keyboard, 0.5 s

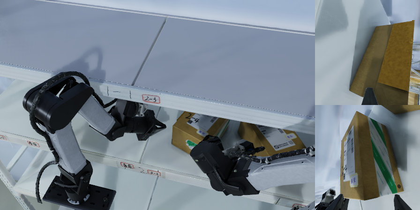R 172 717 530, 5 44 90, 37 83 -43, 66. L 20 761 653, 79 49 36, 52 -86 4, 0. Camera 828, 0 71 71, 100 0 0

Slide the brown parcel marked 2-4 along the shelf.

R> d18 f14 s5 e2 j3 x62
